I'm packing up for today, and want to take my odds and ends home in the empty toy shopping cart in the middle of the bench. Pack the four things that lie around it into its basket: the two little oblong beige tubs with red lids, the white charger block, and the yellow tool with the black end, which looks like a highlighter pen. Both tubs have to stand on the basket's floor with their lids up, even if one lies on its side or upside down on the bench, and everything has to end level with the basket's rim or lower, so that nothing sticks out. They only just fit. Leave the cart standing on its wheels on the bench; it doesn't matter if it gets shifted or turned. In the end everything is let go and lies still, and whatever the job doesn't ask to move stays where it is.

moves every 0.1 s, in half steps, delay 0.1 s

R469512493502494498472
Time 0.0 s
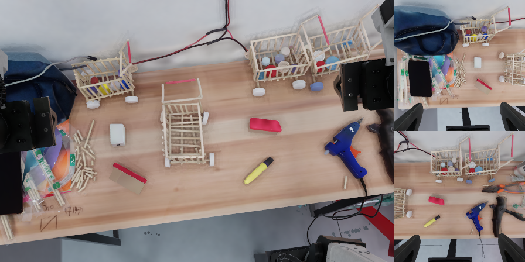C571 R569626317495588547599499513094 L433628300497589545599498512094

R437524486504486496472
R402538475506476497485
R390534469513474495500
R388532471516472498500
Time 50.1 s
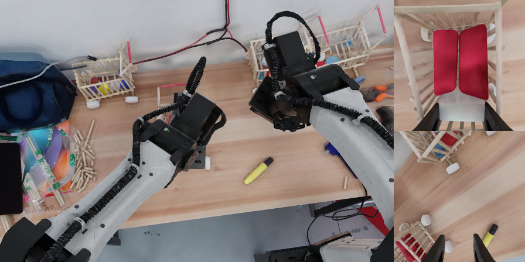C571 R538673323490596527585522452035 L492684304500596528600501499051

L492494503506496497500
L496496504504496496500
hold
hold
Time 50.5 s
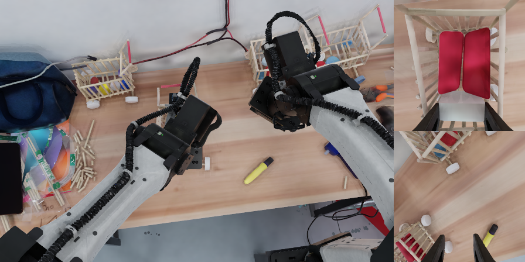C571 R538673323490596527585522452035 L491683304501595530600499501051

hold
hold
L500500500500500500514
hold
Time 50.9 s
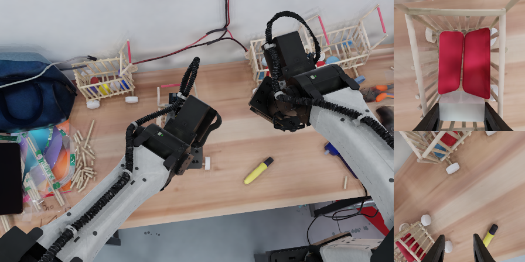C571 R538673323490596527585522452035 L491683304501595531600499501055

L498500500500500502496
L498502498498502502495
L498504498
L498504498
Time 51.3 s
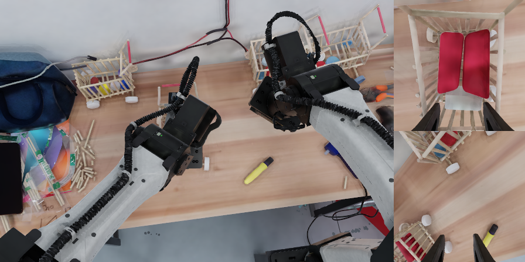C571 R538673323490596527585522452035 L491683304501595531600498501052

hold
L498504498
hold
L500504498
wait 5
R498510480511514495509 L497470488496500502500
R496520459519528490509 L494436479496500504500
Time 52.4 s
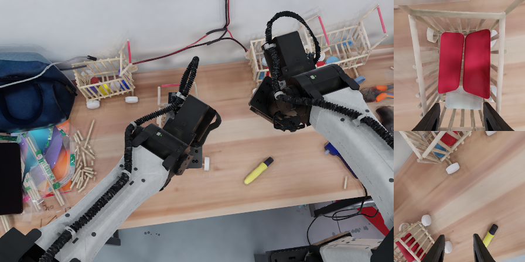C571 R538673323491596527584522451038 L491683304501595531600499501052

R493534425528540485505 L456414474498492500500
R496530411536550483500 L418406470501484494500
R500528412542554484500 L375432464503474490500
R504530414544558486500 L357460464503468490500
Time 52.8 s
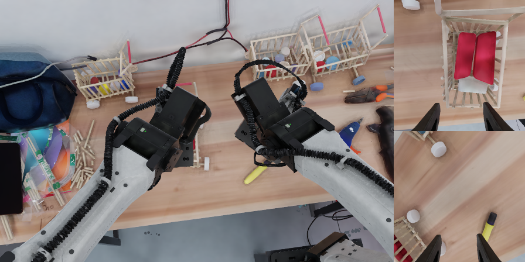C571 R532681307504592538580520444043 L481671303500595531599496510052

R506532420539550488500 L354496456499466490500
R505532426535542487500 L360516454495468491500
R518518458527534493500 L373518462497468492500
R530512483517528492500 L384514469499470492500
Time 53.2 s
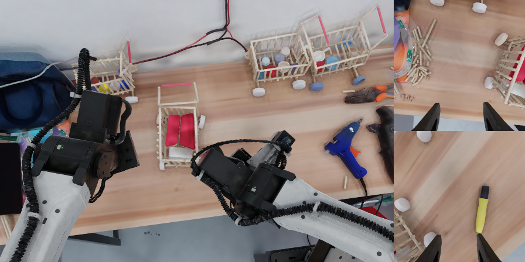C571 R526685294512585551573527438043 L454672297496596529593493535052

R544506498509522491500 L436508480501486492500
R540506498505514488500 L477500488503498494500
R539508494501508488500 L509496495504508496500
R537510493499506486500 L511496495504506496500
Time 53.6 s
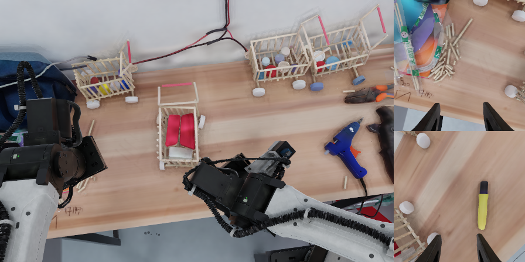C571 R527685295515583554568531433043 L444673295496596527590492544052

R533508491499504488500 L509496495504504498500
R523504494499502490500 L509496495504504498500
R514502497499502494500 L506496497
R508500499 L506496501
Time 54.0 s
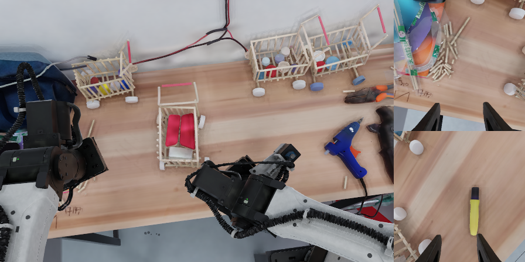C571 R531686294520582553568528432043 L445673294497596528590490542052

L504500500
hold
hold
hold
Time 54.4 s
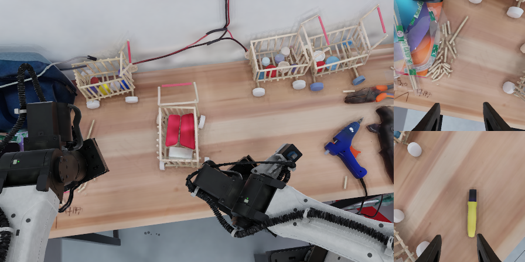C571 R532686294521582553568527432043 L446673294497596528590490542052

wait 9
R506518505493502491500
R515536509486504481500
R519554512481506470500
R515558513479506470500
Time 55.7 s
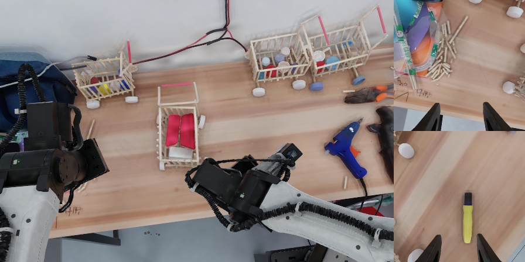C571 R536692294531583547567516428043 L446673294497596528590490541052

R502546516482504476500
R494536520486504483500
R488526517491502489500
R489522515493502491500
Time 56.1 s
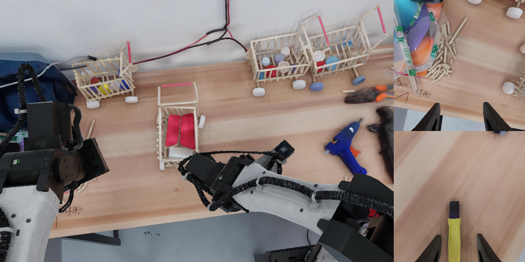C571 R538699295544581538565500424043 L446673294497596529590490541052

R489512511496500496495
R487506511498500500495
R487500511500498502490
R485500511500498502490
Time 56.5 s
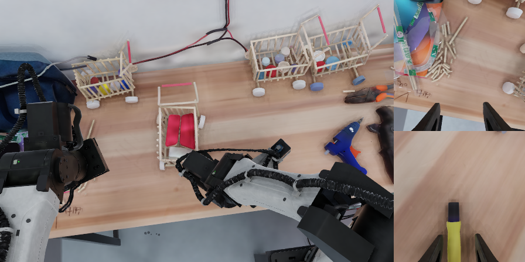C571 R539701296547581536565497424035 L446673294497596529590490541052

R485500511500498502490
R485500509500498502490
R487500507500498502490
R494502503500498502490
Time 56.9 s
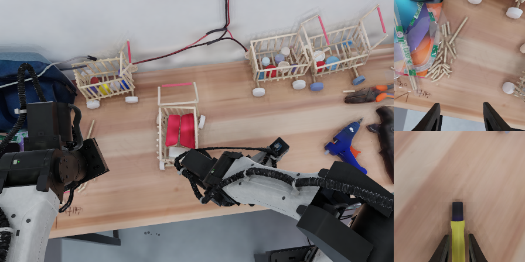C571 R537700297546581537565497424020 L446673294497596529590490541052

R496502502500500500490
R498502502500500500492
R498502500500500500493
R500502498500500500495
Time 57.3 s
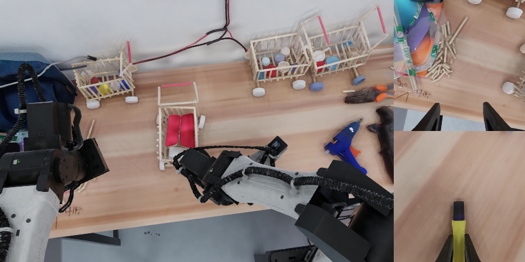C571 R537700297546581537566497425014 L446673294497596529590490541052

R500502500500500500495
R500472500509498513505
R498442500516496524500
R473406507518478526500
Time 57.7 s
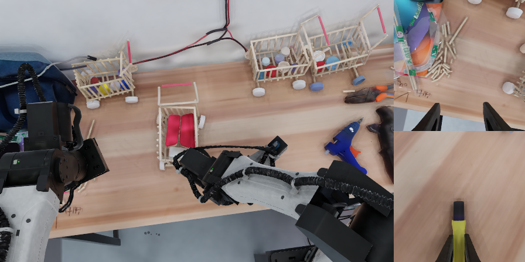C571 R536698297542582539566502425014 L446673294497596529590490541052

R446384515516460520500
R422388521508440503500
R401392527503428490500
R388406533504422484500
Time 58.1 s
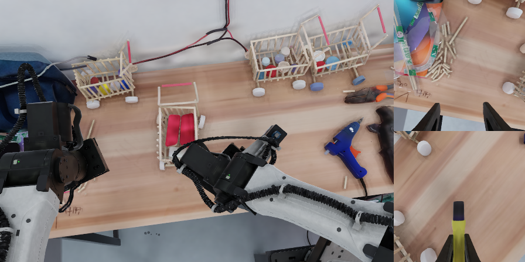C571 R524682302523582553580515442014 L446673294497596529590490541052

R382418535504418480500
R378452539500416474500
R369474546498416474500
R373498548496428478500
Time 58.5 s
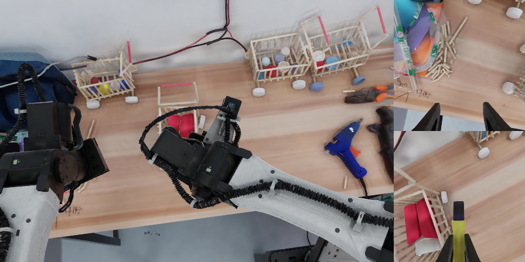C571 R507673308510581558597505477014 L446673294497596529590490541052

R377512550496440482500
R412508534497460490500
R446498517500476498500
R472486503502486504500
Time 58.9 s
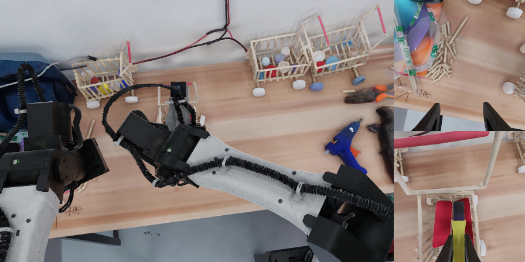C571 R494677314506582556600493499014 L446673294497596529590490541052

R478480504503492508500
R480480504503494510500
R478480504505496511500
R480480504505496511500
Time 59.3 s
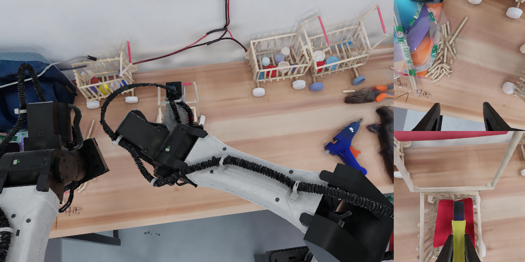C571 R493677314505583556600493502014 L446673294497596529590490541052

R485482505505498509500
R490486503503500506500
R494488499
R496488500
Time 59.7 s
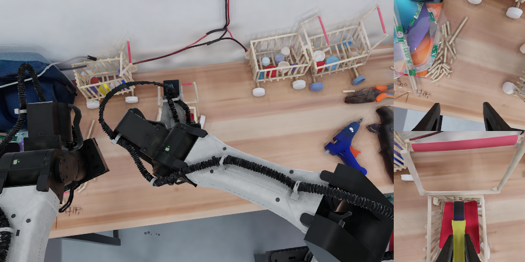C571 R491676315502582558600495503014 L446673294497596529590490541052

R500492498
R500494498
R500494498
hold
